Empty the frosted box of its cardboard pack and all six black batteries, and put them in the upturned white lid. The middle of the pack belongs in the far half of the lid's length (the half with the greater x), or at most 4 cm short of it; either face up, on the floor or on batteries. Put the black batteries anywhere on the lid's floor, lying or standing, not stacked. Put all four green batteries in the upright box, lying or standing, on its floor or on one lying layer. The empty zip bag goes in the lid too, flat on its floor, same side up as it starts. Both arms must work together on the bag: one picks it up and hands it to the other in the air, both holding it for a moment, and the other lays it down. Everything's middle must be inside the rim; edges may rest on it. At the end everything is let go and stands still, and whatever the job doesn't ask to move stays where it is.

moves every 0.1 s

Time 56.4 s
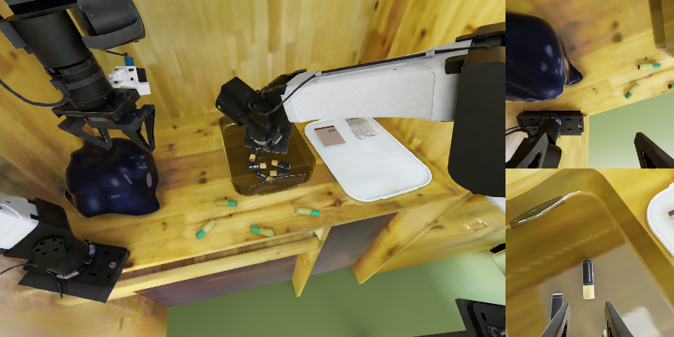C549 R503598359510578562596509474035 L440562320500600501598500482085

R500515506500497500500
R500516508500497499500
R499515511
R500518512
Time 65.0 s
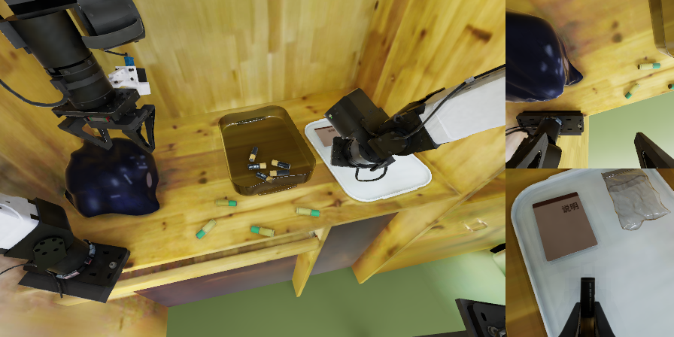C549 R552603348513578561598498482014 L440562320500600501598500482085

R499512501
R500511500499499500514
R500506500500499500514
R499501501500499500511
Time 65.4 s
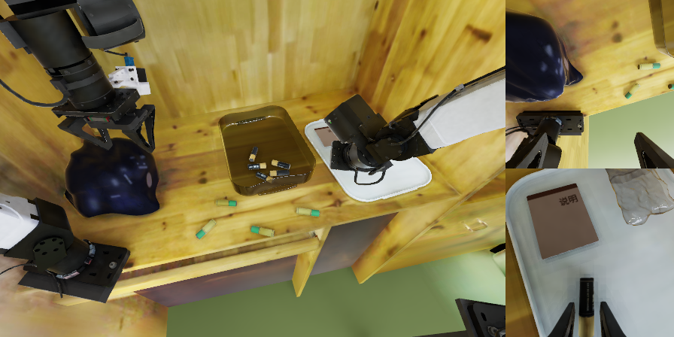C549 R552606348512578561598498483026 L440562320500600501598500482085

hold
hold
hold
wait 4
R500493500
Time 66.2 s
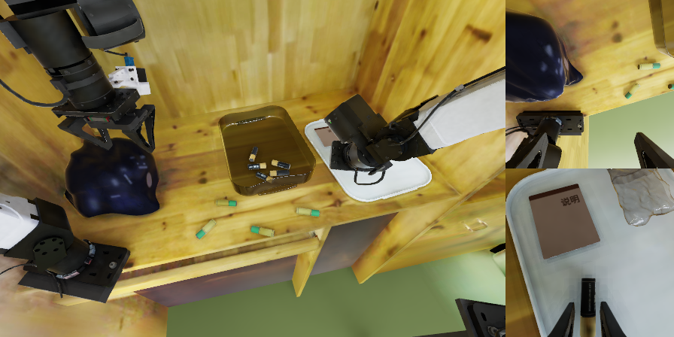C549 R552606348512578561599498483026 L440562320500600501598500482085

R500486500
R499473500
R498461501
R495450501501500503500
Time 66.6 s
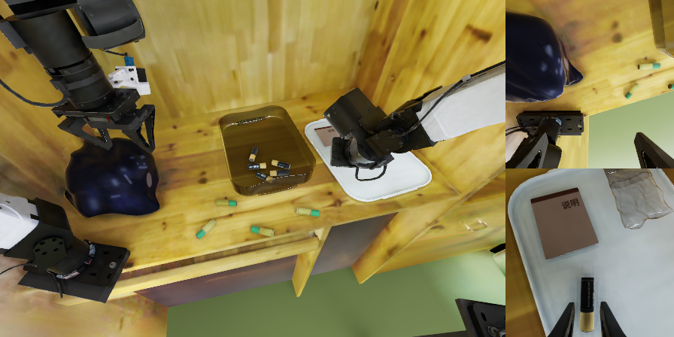C549 R552602348513579560599496483026 L440562320500600501598500482085

R493444500501500504500
R484450496500499504500
R478459493498499503500
R470472490497500504509
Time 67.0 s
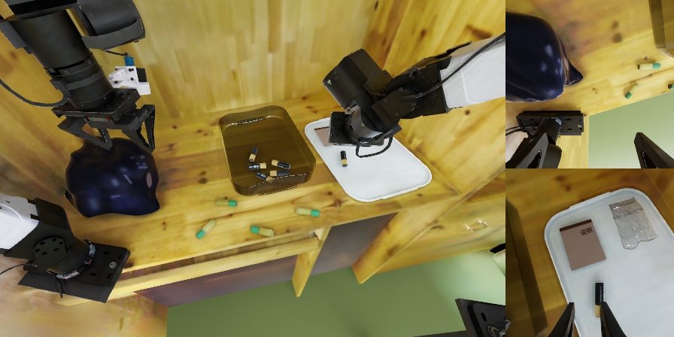C549 R546587350509579561599501484028 L440562320500600501598500482085

R463481487496500504509
R460491487495500504506
R460500488494500503500
R461503489494501504500
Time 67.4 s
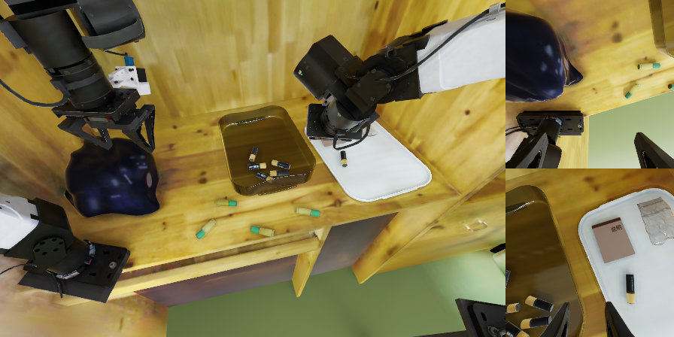C549 R534583349505580560599504487036 L440562320500600501598500482085

R461501490495501505500
R460500491496501505500
R459500491497501505500
R458502492496501505500
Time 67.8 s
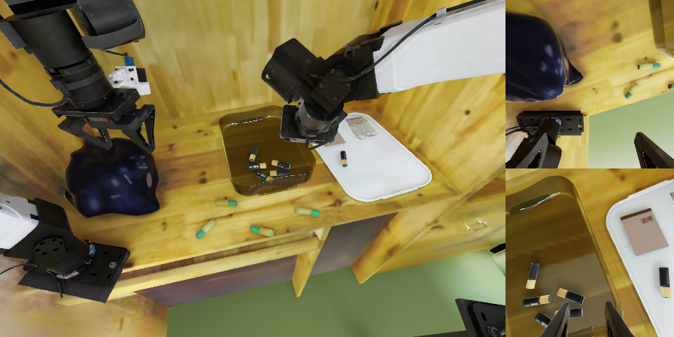C549 R519583348500582557599509488036 L440562320500600501598500482085

R459504492496501505500
R460506494496502505500
R461508495496502505500
R462512498496501504500
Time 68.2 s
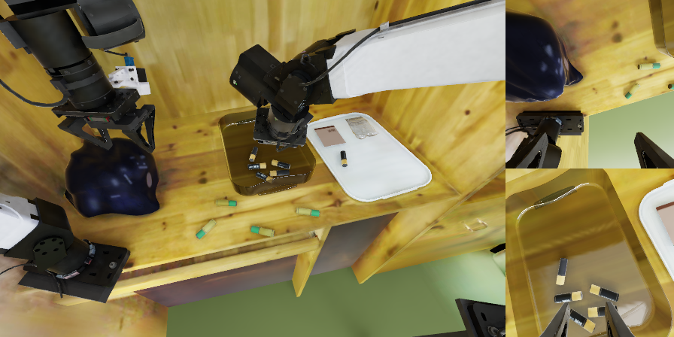C549 R505585348495583555598514488036 L440562320500600501598500482085

R466515500497501503500
R477513499497501502500
R484514500497501502500
R488513501498501502500
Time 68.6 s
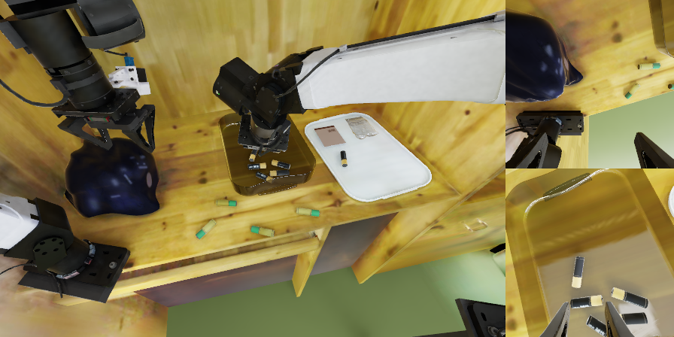C549 R498590349493584554598516488036 L440562320500600501598500482085

R488511504
R490510503
R491508504
R492506504500501503500
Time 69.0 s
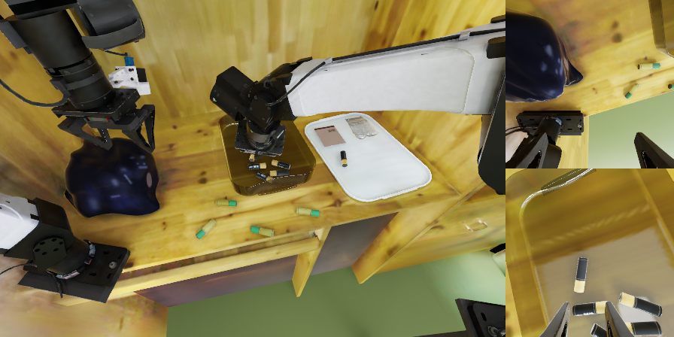C549 R495594351493585552598515488036 L440562320500600501598500482085

R493505505500501503500
R493505505500501503500
R492503504
R493503505501501503500
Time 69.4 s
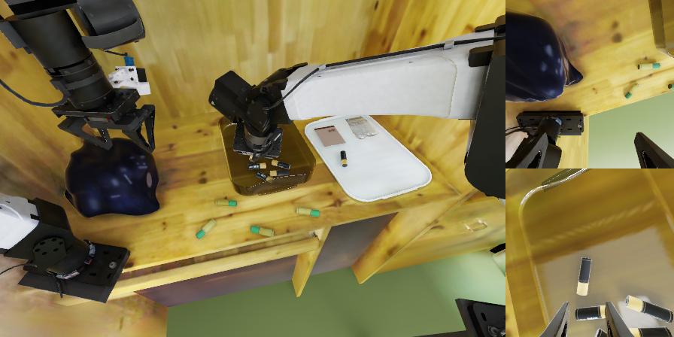C549 R494596351492585552598516488036 L440562320500600501598500482085

R495504505
R496502505
R497502504
R498501503
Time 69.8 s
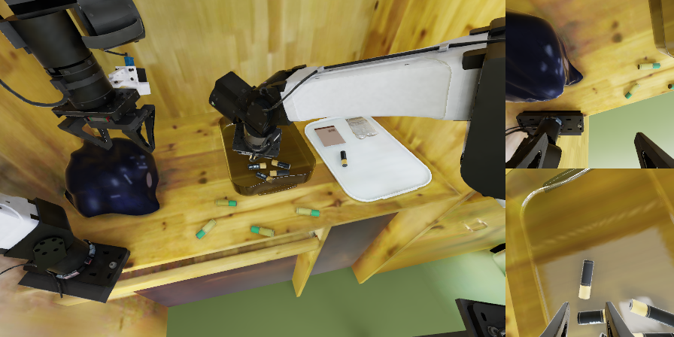C549 R493597352492585552598517488036 L440562320500600501598500482085

R497501502
R497501501
R498500501
R498499501
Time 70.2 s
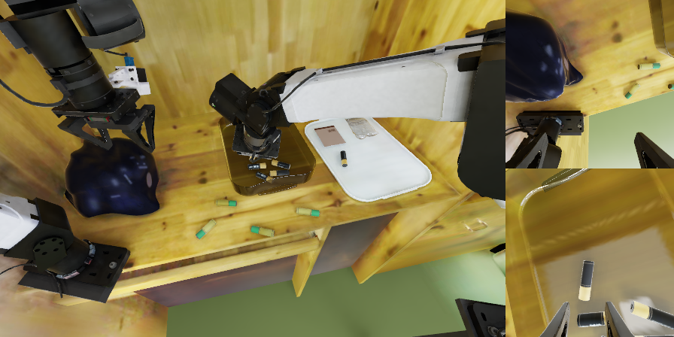C549 R493598352492585552598517488036 L440562320500600501598500482085

R498498501
R498498501
hold
hold
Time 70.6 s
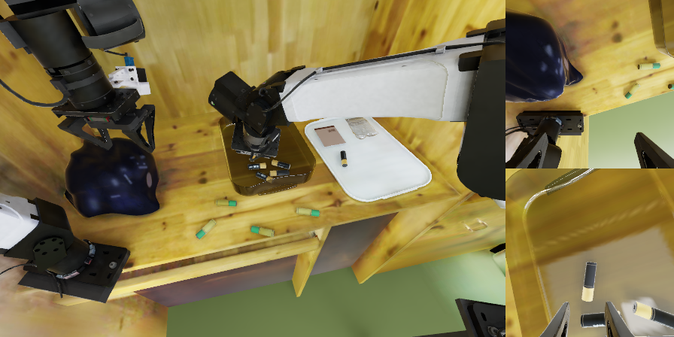C549 R493597353491584553597519487036 L440562320500600501598500482085

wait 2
R502504502
R502508505
R502511508
R501514510
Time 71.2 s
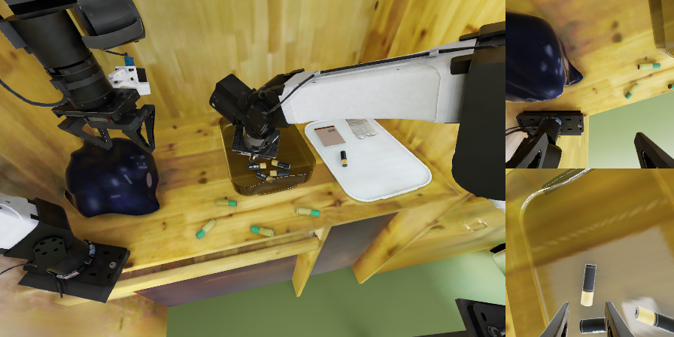C549 R493598353491584553597519487036 L440562320500600501598500482085

R500514511
R498510510
R498505507
R498503506
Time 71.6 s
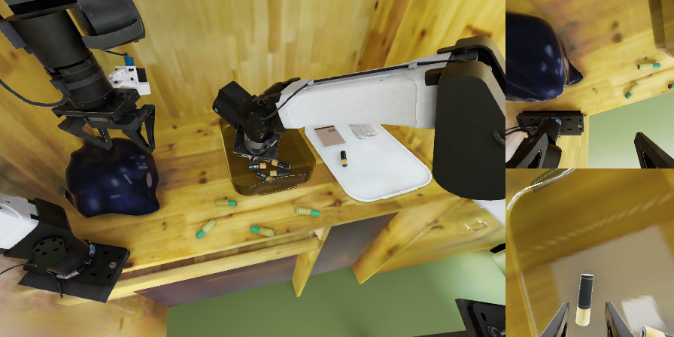C549 R493603356492585552597519485036 L440562320500600501598500482085

R498503507
R498503507
R500505506
R501505505
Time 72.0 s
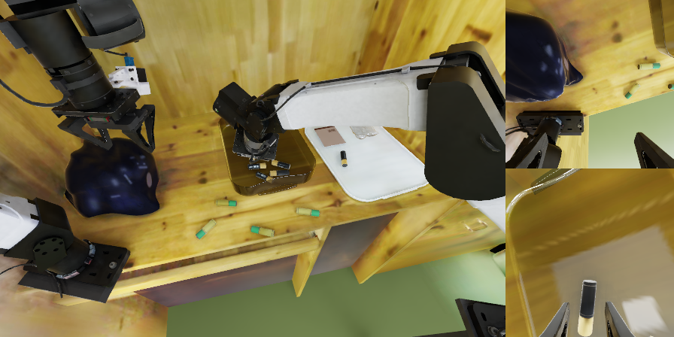C549 R492605358491585553597519485036 L440562320500600501598500482085

R500504504
R499503504
R499501503
R500500503
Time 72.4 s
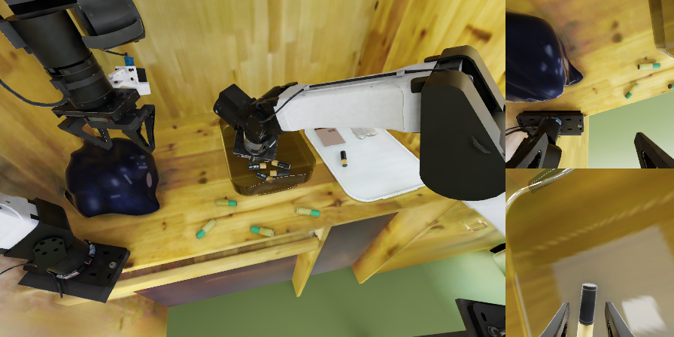C549 R492606358491585552597519485036 L440562320500600501598500482085

R500499502
R501499502
R501499502
hold
hold
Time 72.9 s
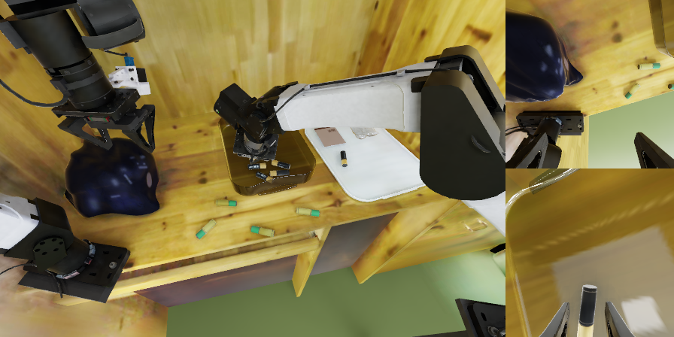C549 R492606359491585553597519486036 L440562320500600501598500482085

hold
hold
R500500499500499500471
R500499499500499500471
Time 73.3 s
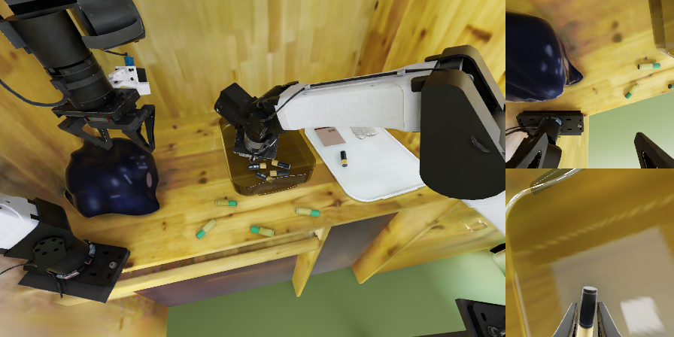C549 R492606359491584553597519487018 L440562320500600501598500482085

R500500499499500500486
R501500499499500500493
R501500499499500500493
R501500499500500500493
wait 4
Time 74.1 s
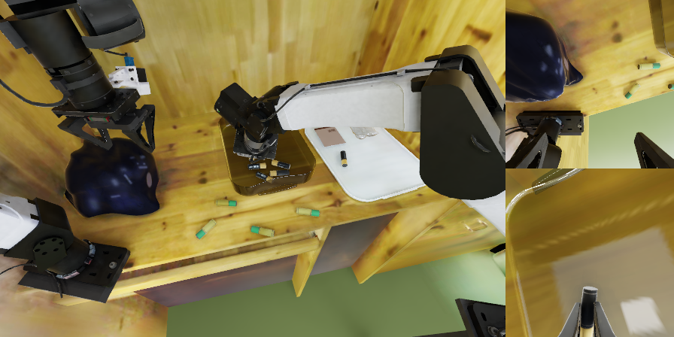C549 R492606359490584553597519488014 L440562320500600501598500482085

hold
hold
hold
hold
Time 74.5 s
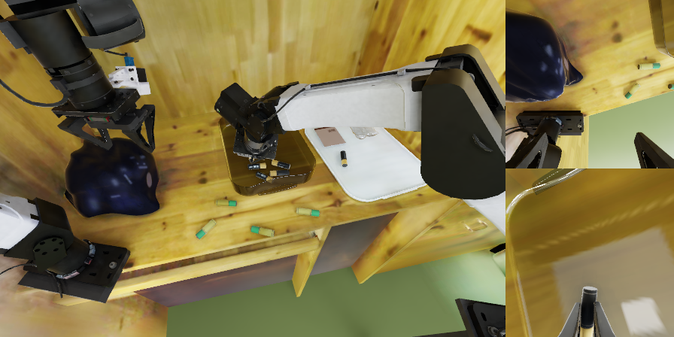C549 R492606359490584553597520488014 L440562320500600501598500482085

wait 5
R502493499
R502486499
R503474498
R505461499499500499490
R506449499
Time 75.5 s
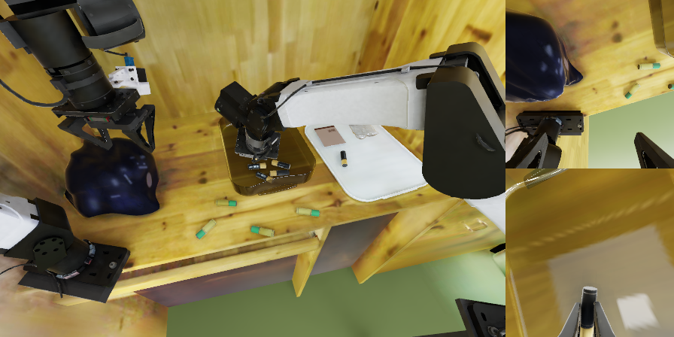C549 R494604357493587550598515487014 L440562320500600501598500482085

R507438501502501501490
R512434499503500501490
R516434498504500501490
R524442495504500501490
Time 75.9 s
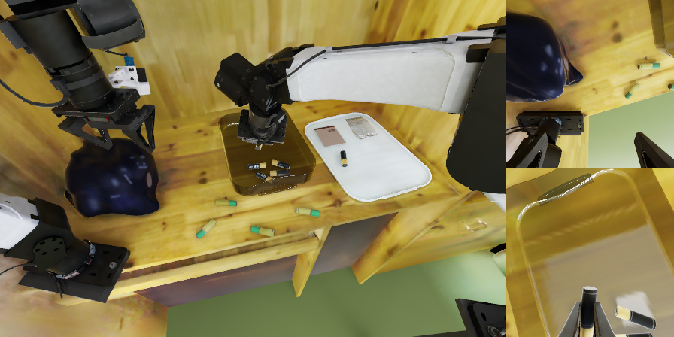C549 R498590356494587549598514487014 L440562320500600501598500482085

R529451493503500500490
R535464491502500499490
R534470492503500499490
R535475492503500499490
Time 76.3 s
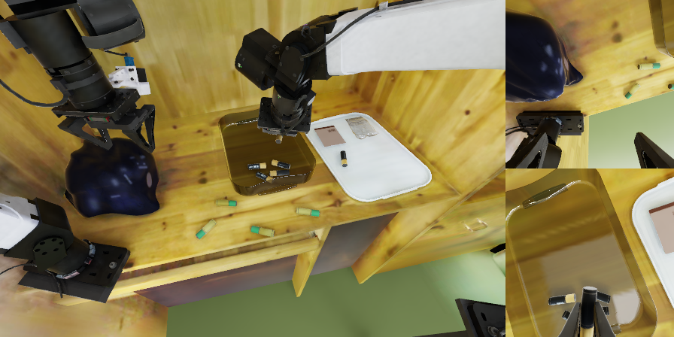C549 R510583351498588547599510486014 L440562320500600501598500482085

R532474494505500500490
R530475495506499501490
R530476496506499501490
R531479497506499501490
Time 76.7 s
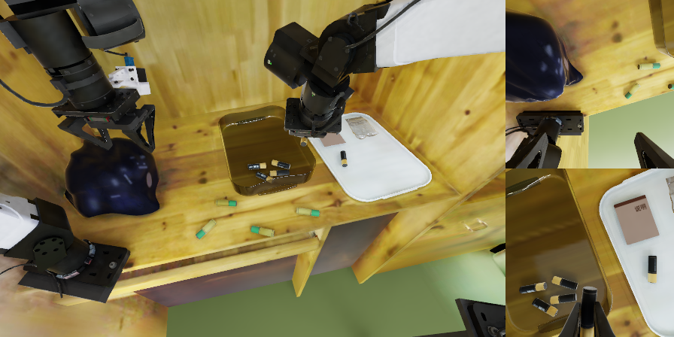C549 R525581345502589545599504487014 L440562320500600501598500482085

R531482497506500501490
R531486497506500501490
R531488496506499501490
R530491497507499501490
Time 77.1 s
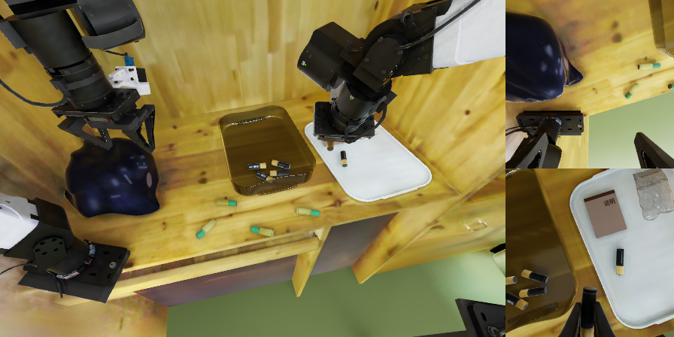C549 R538581340506589544599501486014 L440562320500600501598500482085

R530493497507499501490
R528496499507499501490
R527499500507499501490
R524505501507499501490
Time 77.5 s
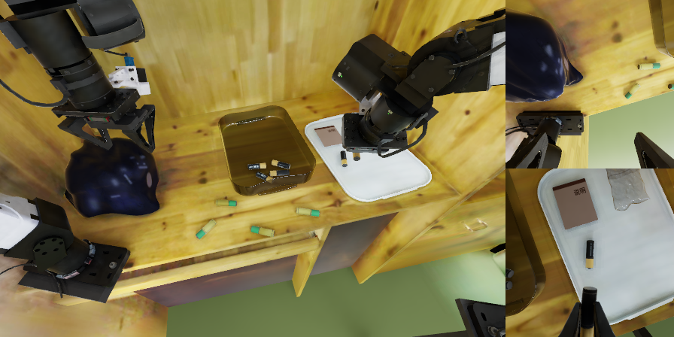C549 R551585335508589544599497486014 L440562320500600501598500482085

R521510502507499501490
R515515505507498502490
R510518507507498502490
R502508511508499503490
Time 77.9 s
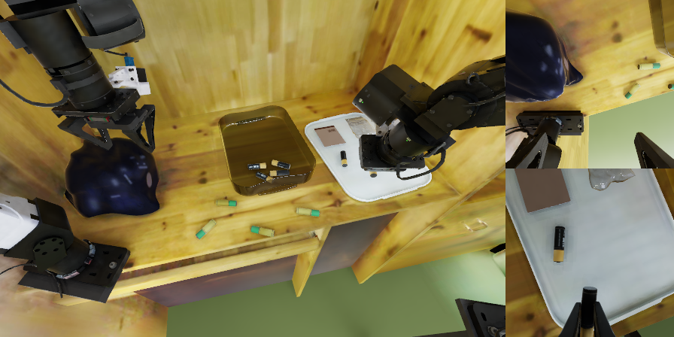C549 R560594331512590543599494487014 L440562320500600501598500482085

R496507514508499504490
R493505516508499505490
R494508514507499504490
R494510512506499503490
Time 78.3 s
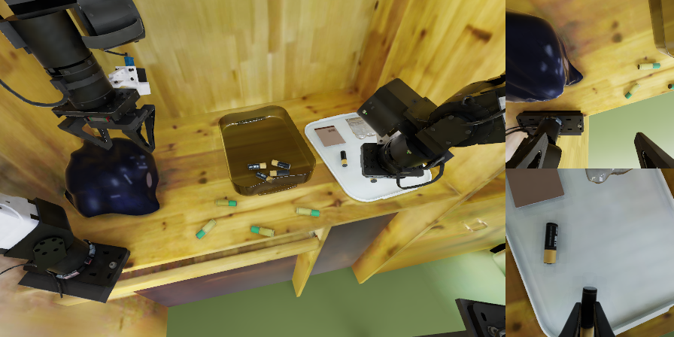C549 R561599331510589545599495487014 L440562320500600501598500482085

R493510512505499503490
R493509512505500502490
R493507512505500502490
R493505512505500502490
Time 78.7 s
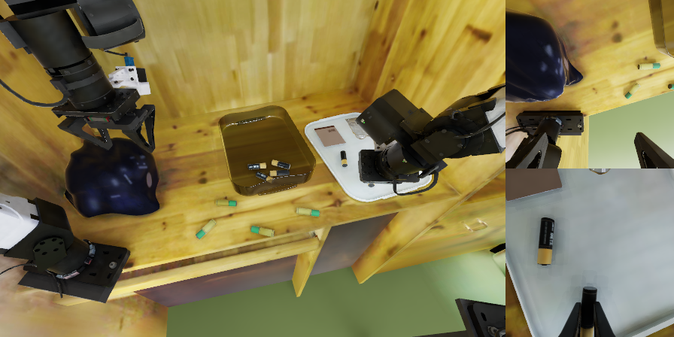C549 R561603331509588546599496488014 L440562320500600501598500482085

R493505512504500502490
R493505511504500502490
R494504511504500502490
R495503510504500502490
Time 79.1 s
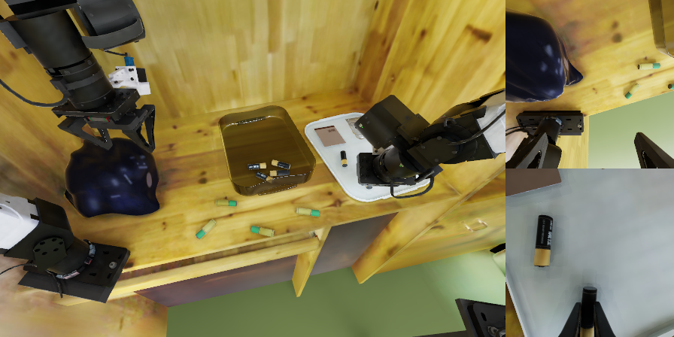C549 R561605331509588546599496488014 L440562320500600501598500482085

R494501510504500502490
R494499510503500502490
R494499510503500501490
R494499509503500501490
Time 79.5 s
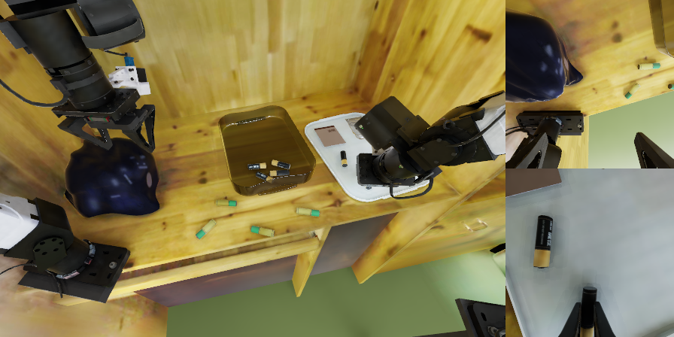C549 R561605332509588547599497488014 L440562320500600501598500482085

R494499509503500501514
R495499508502500501513
R496498506502500501511
R496495506
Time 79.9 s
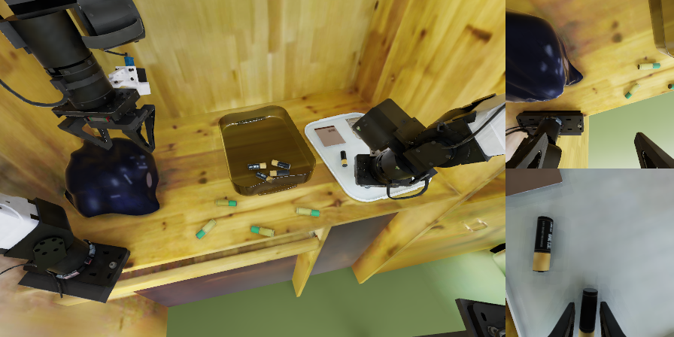C549 R561606333509587548599497488026 L440562320500600501598500482085

R496494506
R498495504
R499497502
hold
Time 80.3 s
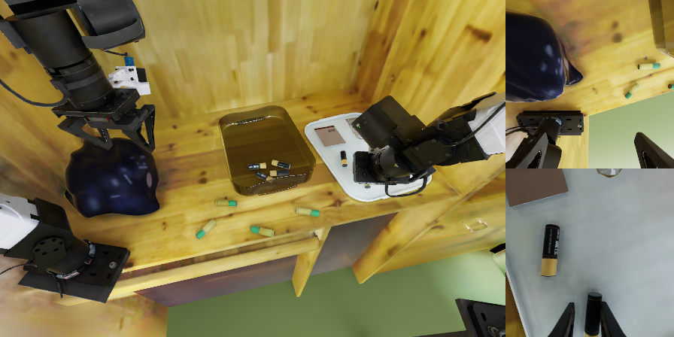C549 R560605334508587549599498488026 L440562320500600501598500482085

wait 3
R500492500
R501485500
R500473500499498500500
R500464499499496500500
R498459498497491500500
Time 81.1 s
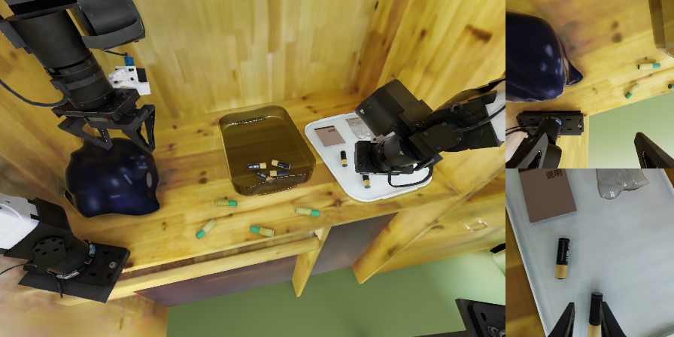C549 R558597336506586551599500490026 L440562320500600501598500482085

R497461495495486500500
R490468494492481499500
R482474495491478499500
R473485496490475498500
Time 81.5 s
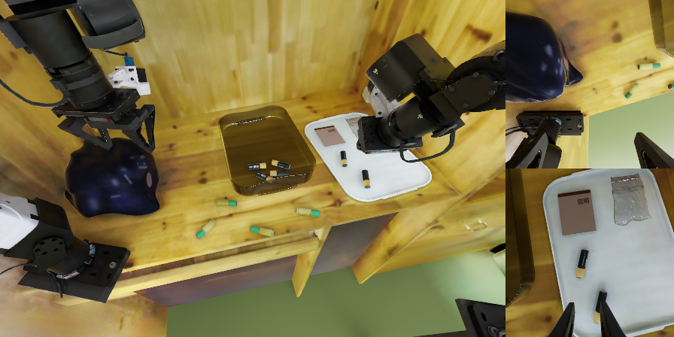C549 R554584339496586551600501505026 L440562320500600501598500482085

R469493496489474498500
R467504496488473497500
R467510495488473497500
R467510495489473498500
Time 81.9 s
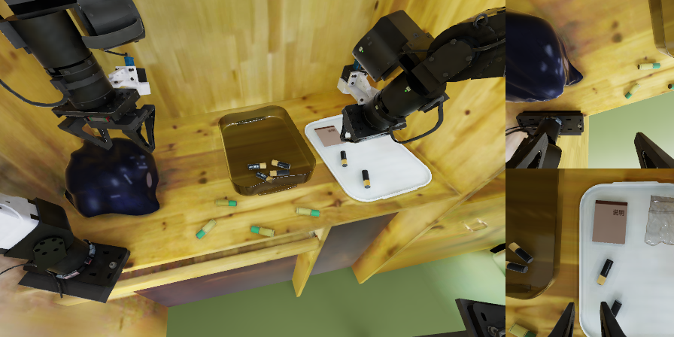C549 R545581342486589543596501528026 L440562320500600501598500482085

R466508496490473498500
R465508496490473498500
R464508496490472498500
R464511494489472498500
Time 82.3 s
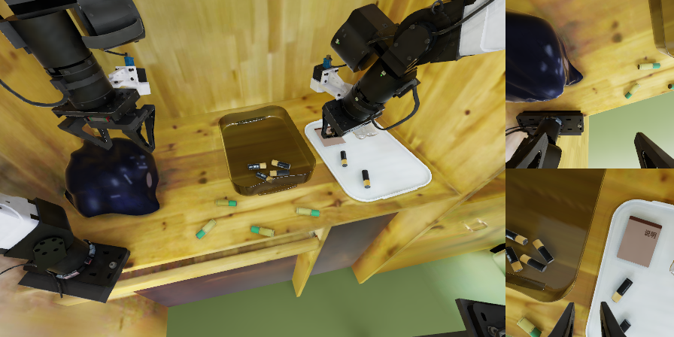C549 R536581345479591536588501547026 L440562320500600501598500482085

R465512493489472497500
R465514492489472497500
R465515491489472496500
R464519490489472496500
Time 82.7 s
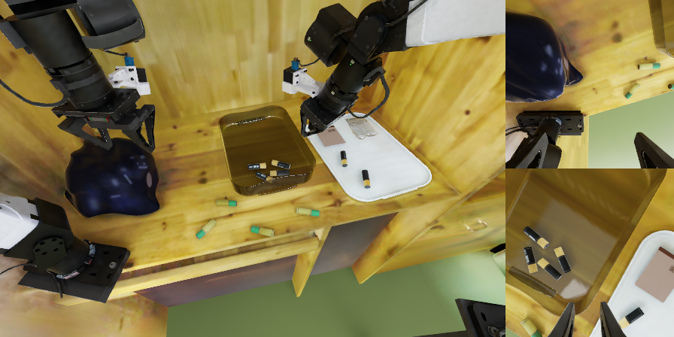C549 R523582350473593525572502570026 L440562320500600501598500482085

R466522489489474496500
R477521486490480496500
R484523484490483496500
R488522484491486496500
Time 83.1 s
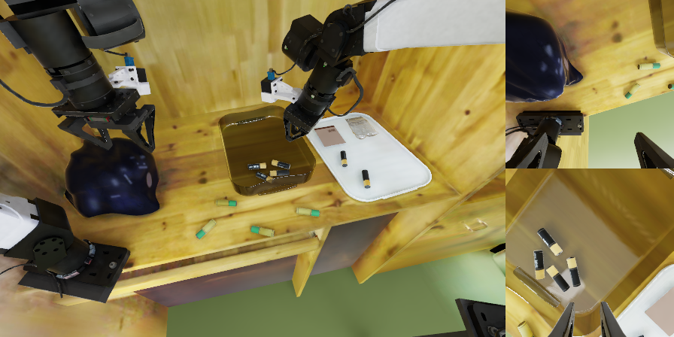C549 R515587351473595516558503582026 L440562320500600501598500482085

R486521487492487497500
R488521486492489498500
R491520485492491498500
R493518485492493499500
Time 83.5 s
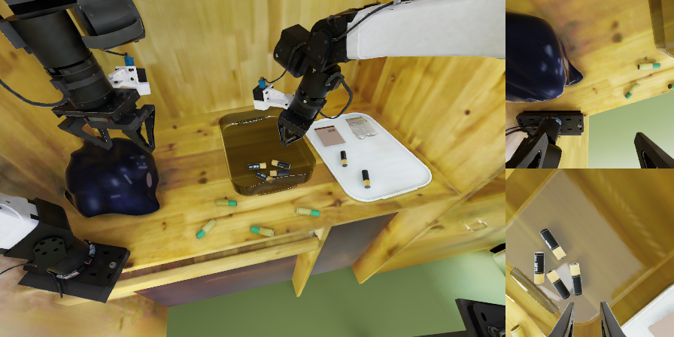C549 R513590351473596512551503586026 L440562320500600501598500482085

R493517487493494499500
R493518487493494499500
R494516487493495499500
R494517487493495499500
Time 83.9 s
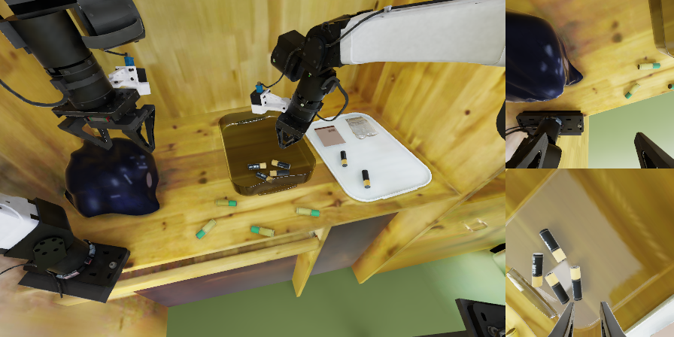C549 R512592351474596511548503588026 L440562320500600501598500482085

R494516487493495499500
R495514487493496500500
R496513486493496500500
R496511486493497500500
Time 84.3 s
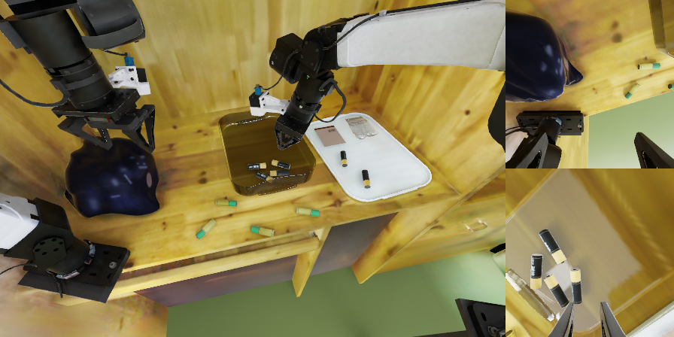C549 R511594351473596510546504589026 L440562320500600501598500482085

R497511486493497499500
R497511487493498499500
R497511487493498499500
R498510488494498499500
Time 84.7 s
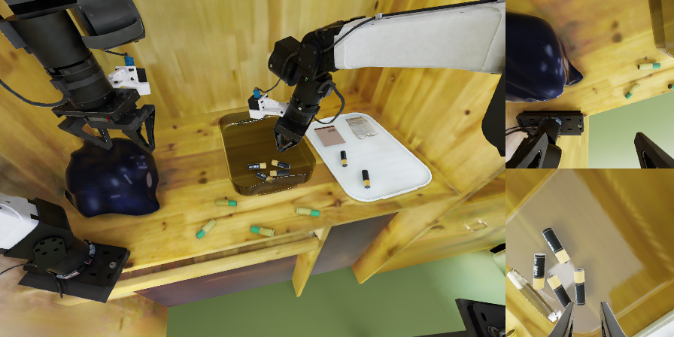C549 R510595349474596506545506589026 L440562320500600501598500482085

R499507491496499500500
R499502495
hold
hold
